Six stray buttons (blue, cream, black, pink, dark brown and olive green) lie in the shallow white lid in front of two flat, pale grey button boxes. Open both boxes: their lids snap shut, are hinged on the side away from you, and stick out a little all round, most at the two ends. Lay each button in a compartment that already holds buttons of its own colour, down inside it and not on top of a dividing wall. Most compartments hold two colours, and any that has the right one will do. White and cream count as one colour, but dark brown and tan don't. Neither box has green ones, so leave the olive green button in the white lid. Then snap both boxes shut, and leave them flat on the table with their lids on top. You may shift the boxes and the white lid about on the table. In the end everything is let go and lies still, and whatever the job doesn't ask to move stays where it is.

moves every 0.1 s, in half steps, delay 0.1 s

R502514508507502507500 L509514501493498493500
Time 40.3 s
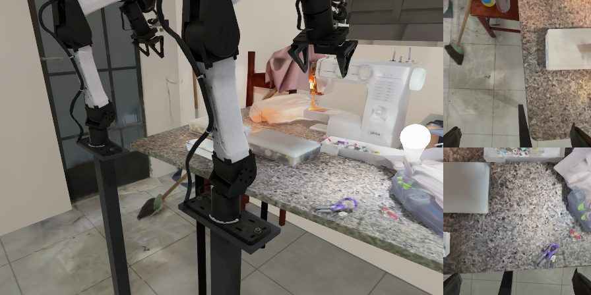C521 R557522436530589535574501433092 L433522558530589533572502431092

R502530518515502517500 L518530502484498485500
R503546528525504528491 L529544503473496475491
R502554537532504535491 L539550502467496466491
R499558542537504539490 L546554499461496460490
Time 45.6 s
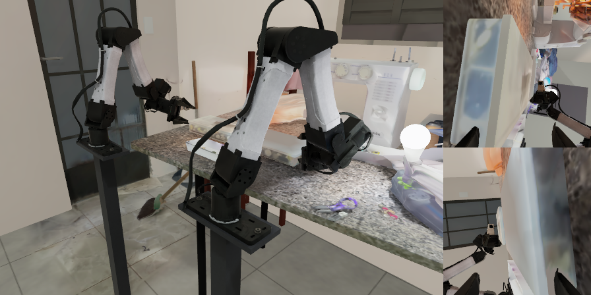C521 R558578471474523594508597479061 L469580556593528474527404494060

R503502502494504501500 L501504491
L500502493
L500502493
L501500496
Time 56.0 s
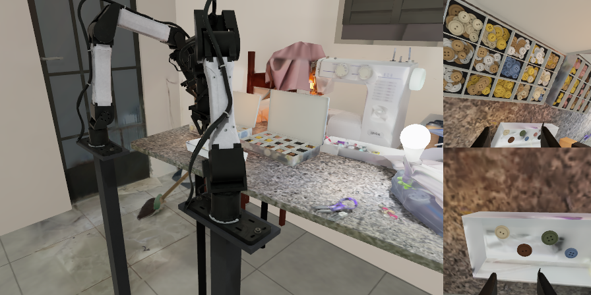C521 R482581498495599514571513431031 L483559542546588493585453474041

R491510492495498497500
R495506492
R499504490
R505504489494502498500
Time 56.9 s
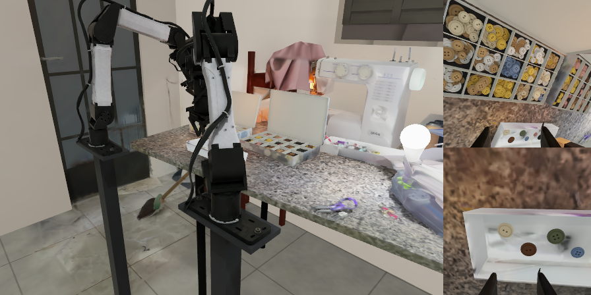C521 R480583498496599512572511432031 L483559542546588493585453474040

hold
hold
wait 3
R499520494496500499500
R498536492491500499500
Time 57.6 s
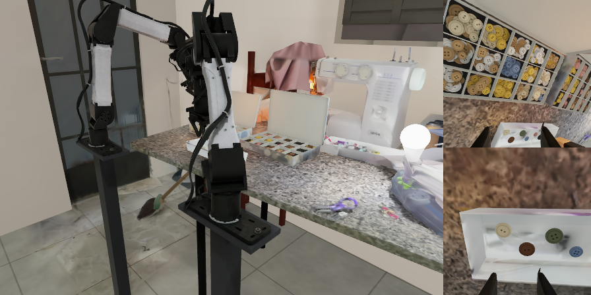C521 R480583498496599511572511431031 L483559542546588493585453474040

R497546486488500497500
R497536486489500498500
R496528488491498499500
R498526489494498498500
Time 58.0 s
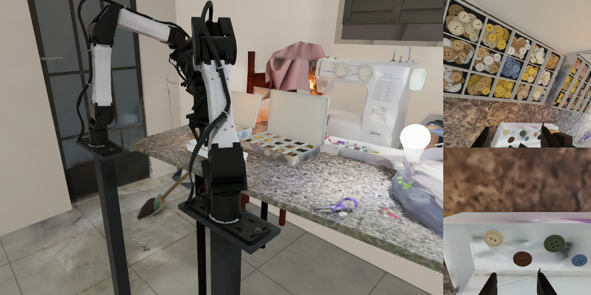C521 R480589496497600506572506431031 L483559542546588493585453474040

R498526489494498498500
R499526487491498499500
R498524489493498500500
R498524489494498498500
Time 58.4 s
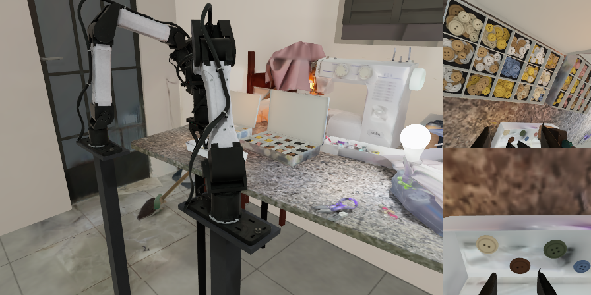C521 R480592496498600503572503431031 L483559542546588493585453474040

R498520489494498498500
R498518489
R498514492
R498510492
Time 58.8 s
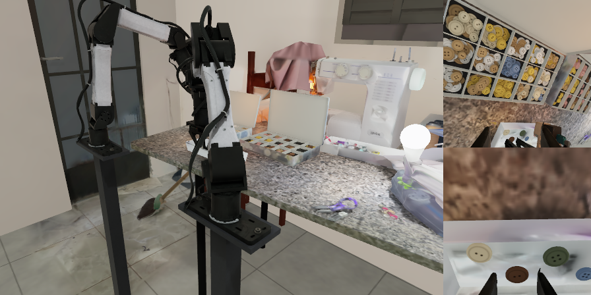C521 R480594495498600500572501431031 L483559542546588493585453474040

R498508492
R498508492
R498508492
R498508492
R498508492
R500506493
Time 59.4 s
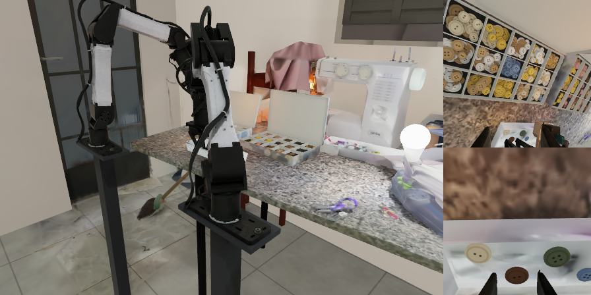C521 R480595494499600500572501431031 L483559542546588493585453474040

R501504496
R501504496
R501502496
R501502496
R501502496
R501502496
R501502496
R501502496
R501502496
R501502496
R501502496497500501495
R501502496497500501495
R502502497497500501492
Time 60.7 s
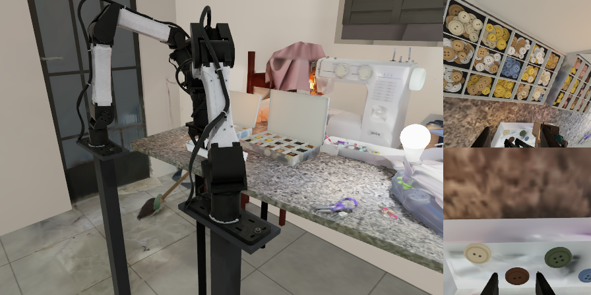C521 R480595495498600501572501431027 L483559542546588493585453474040

R502502497497502501492
R502502497497502501492
R504502498498502499492
R504502498498500499492
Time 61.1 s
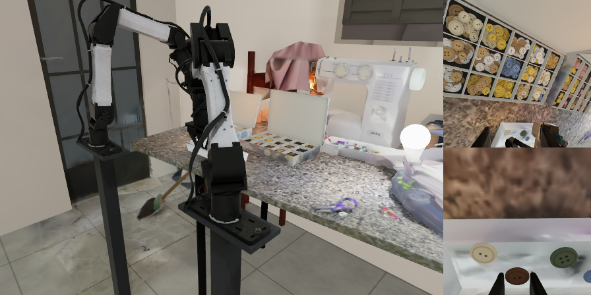C521 R480595495498600501572502431019 L483559542546588493585453474040

R504502498498500499495
R504502498498500499495
R502482504504502501506
R501462510511500502500
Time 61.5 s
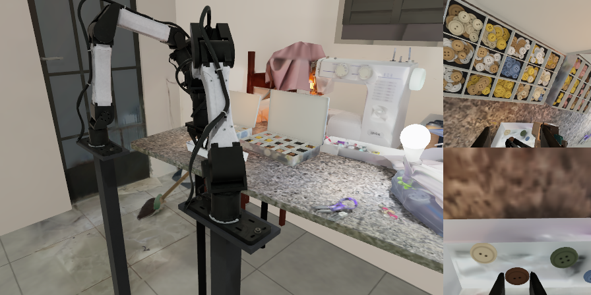C521 R480595495498600501572502431019 L483559542546588493585453474040

R498434513519500503500
R497404519526500505500
R496380528534500506500
R525388531530498505500
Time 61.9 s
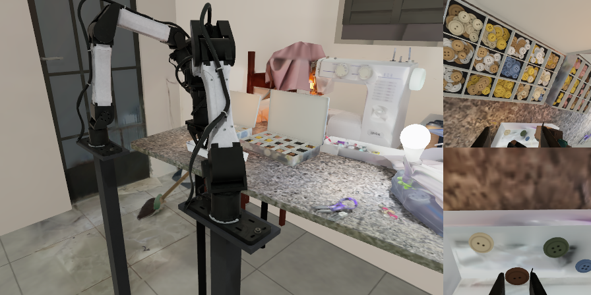C521 R480591494498600503572504431019 L483559542546588493585453474040

R555410522522496503500
R577430514514492500500
R560440518514492500500
R558444517514490500500 L502508482504506505500
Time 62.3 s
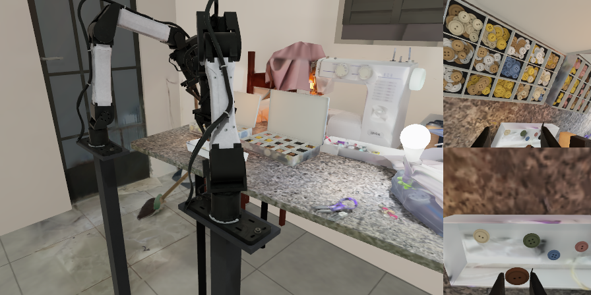C521 R488583494498600506572506431019 L483559542546588493585453474040

R566446517516488498500 L501518465506512509500
R584446514516488498500 L503526452507516512500
R567446515516488498500 L500522464506512509500
R565450514516486498500 L499526458508514513495
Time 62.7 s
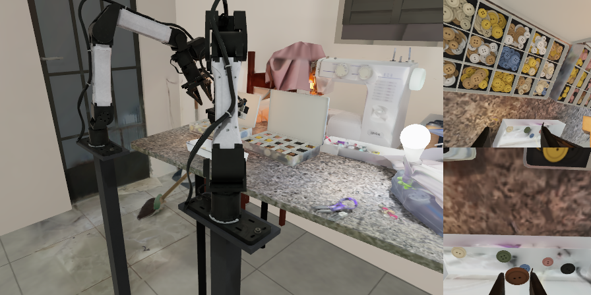C521 R499583493498600505574505433019 L484562536543590492585457468040

R571452513514486497500 L498532448511518517495
R586452511514486497500 L501538433511522519494
R567452515514488497500 L499532454509516515500
R566452519517486497500 L498536456511516517494
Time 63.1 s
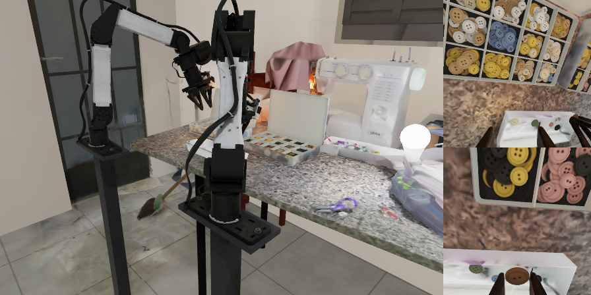C521 R510583491498600503576503435019 L484565527536593492583464458034

R574454522516486494500 L497544450513518520495
R591454521516486494500 L498554434512522525500
R571456523515488495500 L496550455509516523500
R568466521513488494500 L495556456509516523500
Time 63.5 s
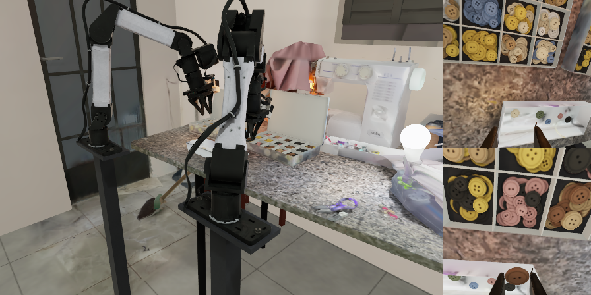C521 R521581490499600503578503438019 L485569517529596494580472447029

R565476521510488495500 L498554456512516522500
R569480519509488494500 L498554448511518524500
R564480518509490494500 L498550456509514523500
R546484518509490494500 L504540469509510515500
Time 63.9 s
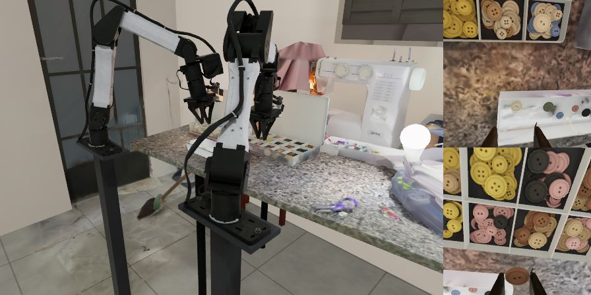C521 R530581489500600503580502441019 L483575508518598496576483437029

R532486521510492495500 L510530478507508512500
R523490523510492495500 L511524483506506509500
R520490520509494497500 L512520486506504509500
R520492520509496497500 L513516487506504506500
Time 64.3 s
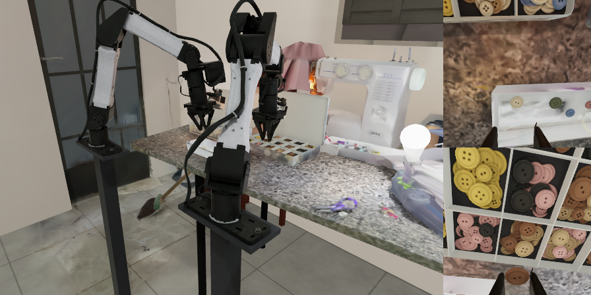C521 R533582489501600502582501443019 L482579504512599498573490433029

R520494518509498497500 L516514487504504505500
R520494518509498497500 L515516488504502505500
R517496514509498497500 L515516488504502505500
R516496513507498497500 L514514490504502505500
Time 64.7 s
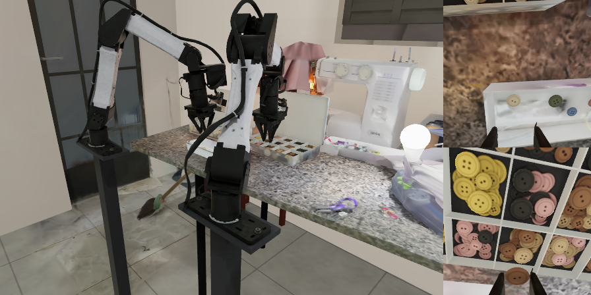C521 R534583490501600504583501444019 L483581501510600499571492430029

R514494512507498497500 L515510495
R514490512507498497500 L514508500
R514488512507498497500 L513506502
R514488512508498498500 L513506502
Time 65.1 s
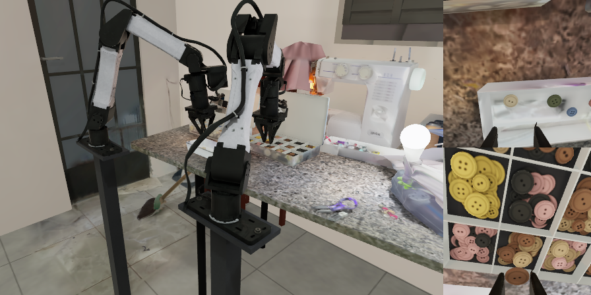C521 R534584490502600503583501445019 L483581500509600500570493429029

R513488513508498498500 L512506500
R510488511506500499500 L510506499
R505488508 L506504499
R503488509 L504502501
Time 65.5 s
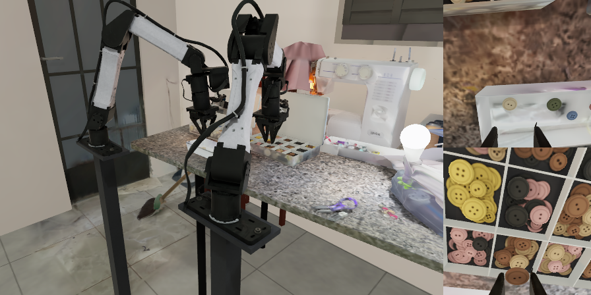C521 R535584490502600504583501445019 L484582500508600500571495429029

R503488509
R503488509
R501492506
R501496503
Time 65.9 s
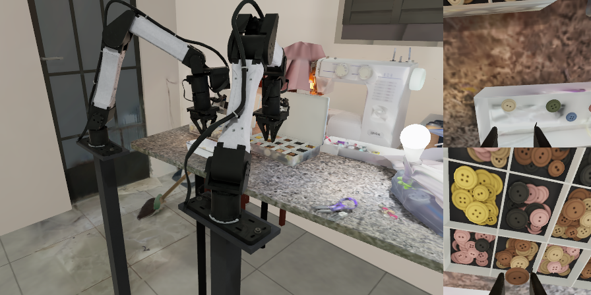C521 R536583491502600506583501445019 L484582500508600501571495430029

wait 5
R497510498497500501500 L498516496499500504500
R498524496493500503500 L494532494499500509500
R496524495493500503514 L490548493500500514500
R496524495493500503510 L487552494499500516500
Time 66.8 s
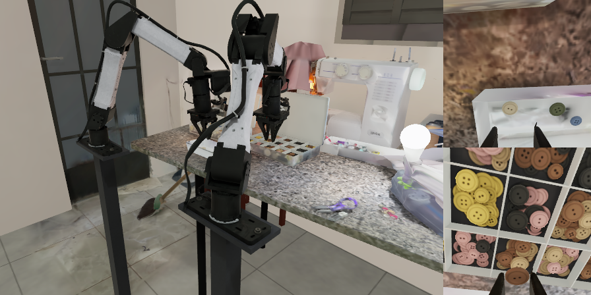C521 R536584491502600505583501445021 L484585500504600500571497430029

R498512496497500501505 L489546495500500514500
R499504497 L489536498500500512500
R498492499503500499500 L495522497
R499484502 L499510497
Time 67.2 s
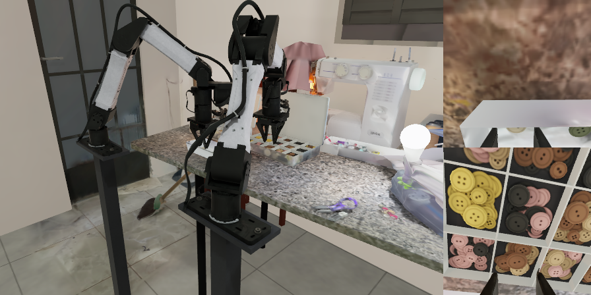C521 R536585491502600505583501445030 L482593500496600500571503430029

R499478502506500499500 L499504497
R501472503508500498500 L501504498
R501468503509500497500 L499504497
R501462503509500497500 L499506497
R501460503510500495500 L499506497
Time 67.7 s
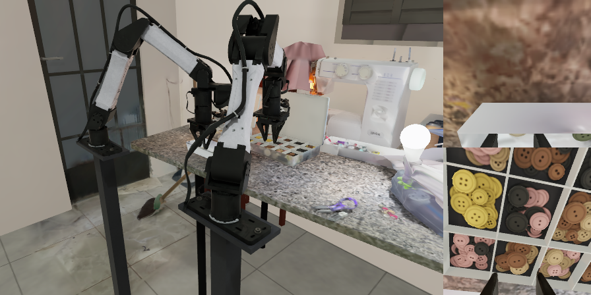C521 R536584491503600506583501445030 L481593500495600500571504430029

R499464502509500497500 L498506499499500502500
R499470502509500497500 L497506498
R497476501507500497500 L498506496
R498480499
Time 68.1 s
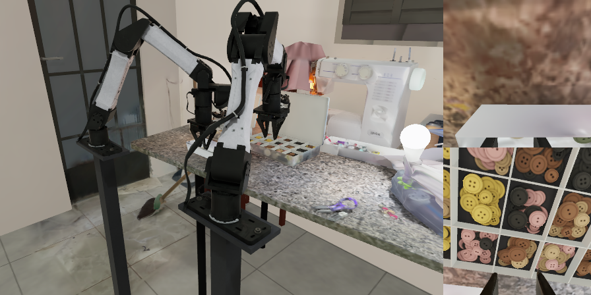C521 R536581492503600508583502445030 L481594500495600500571504430029

R498482499
R498482499
R498482499 L498502499
R497486498
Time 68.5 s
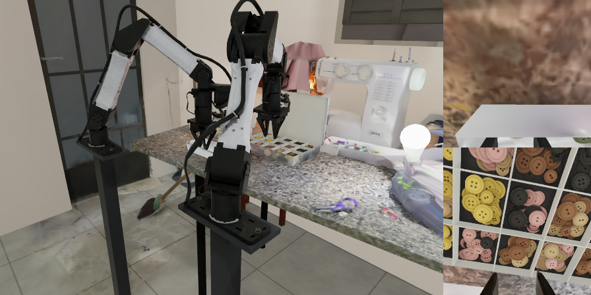C521 R536580492504600509583502445030 L481594500495600500571504430029

R497494498
R498502496
R496508495
R497508498
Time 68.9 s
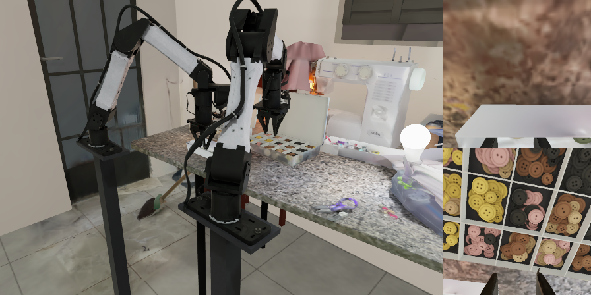C521 R536578492505599511583502445030 L481594500495600500571504430029

R498504499
hold
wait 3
L498502499502500501495
L498502499502500501495
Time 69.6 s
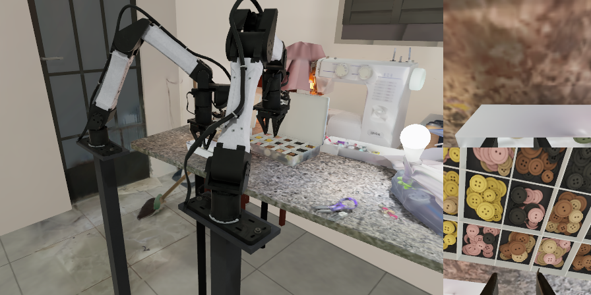C521 R536578492504599511583502445030 L481594500495600500571504430027

L497502501502500501492
L497502501502500501492
L496502502502500501492
L498502503502500501492
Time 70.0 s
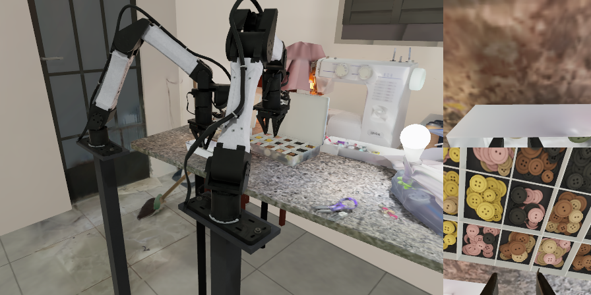C521 R536578492504599511583502445030 L482594499495600500571503429018

L498502503502500501495
L498502503502500501495
L502482504501500496506
L509462504500500488500
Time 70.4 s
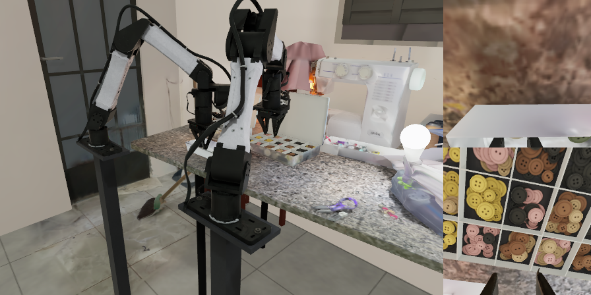C521 R536578492504599511583502445030 L482594499495600500571503429018

L517432504500500478500
L522404503501500469500
L527382503501500462500
R478500490501502503500 L539394521501504472500
R454500479501506503500 L550416540504508486500
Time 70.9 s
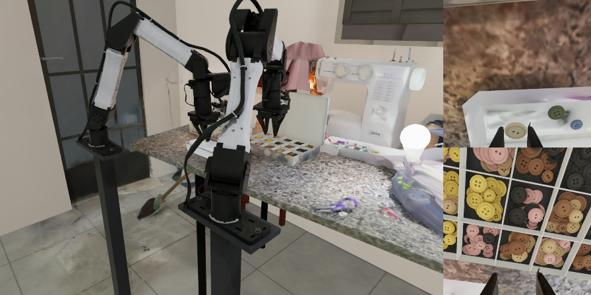C521 R536578491504599510583502445030 L484585499505600500571496429018

R447494475502508504500 L560434547504512493500
R432482479507510504500 L567458558506514494500
R424480477508512505500 L564476559506516499500
R416484471506514506500 L567482563506516499500
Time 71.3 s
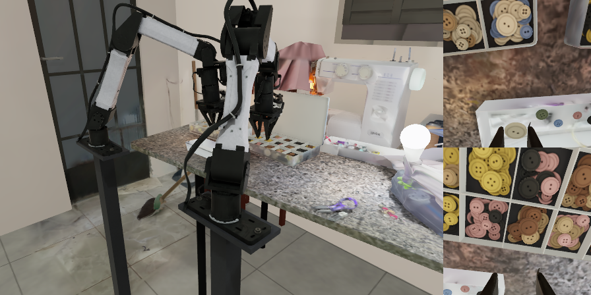C521 R528579487503599510582503442030 L492577506505600502568497427018

R438488481505512503500 L551480546505514496500
R439494479507514504500 L548482543505514496500
R439500477506514506500 L545482541505514496500
R432500472503514507500 L549486546505514496500
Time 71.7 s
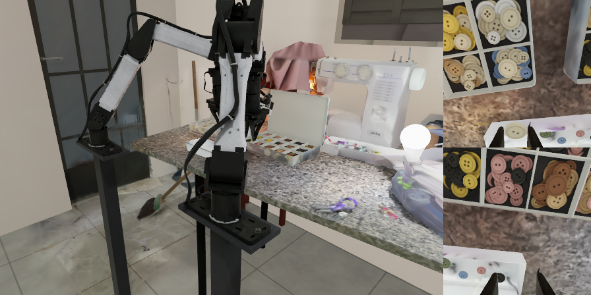C521 R517579483502599511579506439030 L500578512502600503564501423018

R439498479504514505500 L541488543504512498500
R462496489505512503500 L530484531503508495500
R472500491503510502500 L522486521503508492500
R474506492503508502500 L515488514502506494500
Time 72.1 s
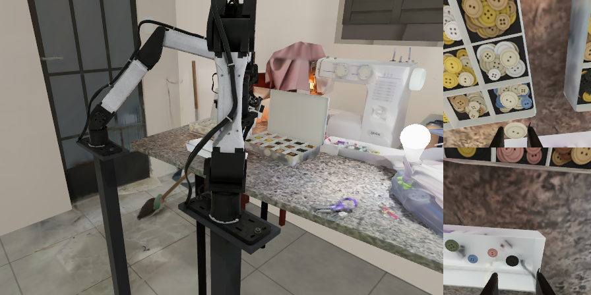C521 R509580479500599512576508435030 L504580517500600504561503421018

R473508490502506504500 L512492515503506495500
R475506491502506504500 L512494515503504495500
R478502493503504502500 L512492515503504495500
R479502496 L515492514502502494500
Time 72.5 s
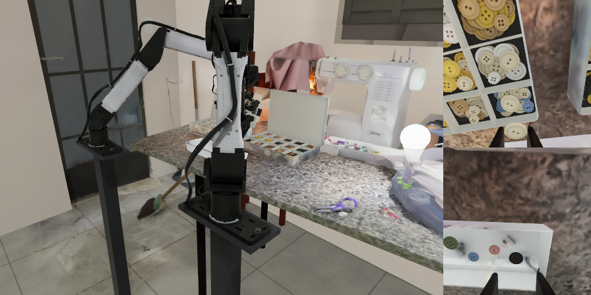C521 R506582478500599513574509433030 L504581517499600505559504419018

R480502494503504502500 L515494514502502494500
R482502495 L516494515502502494500
R483500496 L516488515503504492500
R487496498 L516484515501502491500
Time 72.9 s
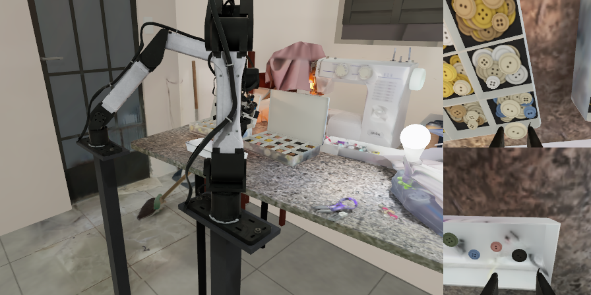C521 R504583477500599513573509432030 L504584518498600505558505419018

R491494499 L516480515502502489500
R493494500 L515480514501502491500
R494494501 L513480513501502491500
R494494501 L511480512501502491500
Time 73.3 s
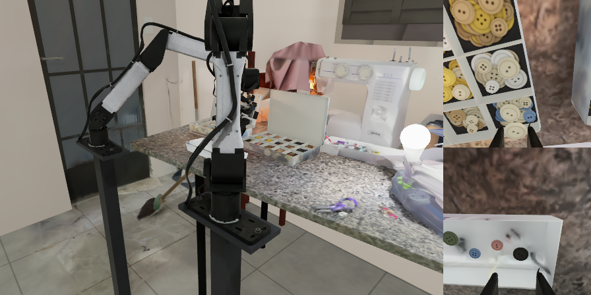C521 R503583477499599513572510432029 L505584518498600505558505419018

R494494501 L511482509500500493500
R497498501 L508482505
R497500501 L507482500
L503488499
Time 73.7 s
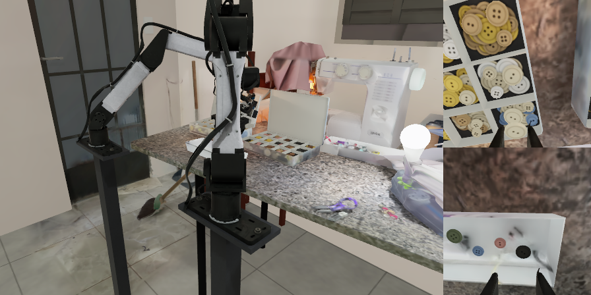C521 R502583477499599514572510432029 L506583520501600505558504419018

L501490498
L501492498
L501492498
L499492497
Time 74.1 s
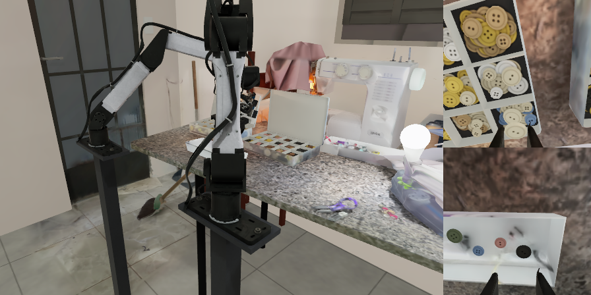C521 R502583477499599514572511432029 L506583520501600506558504418018

L499494497
L501494498
L500494500
L500494500
L500494500
L500494500
L500494500
L500496500
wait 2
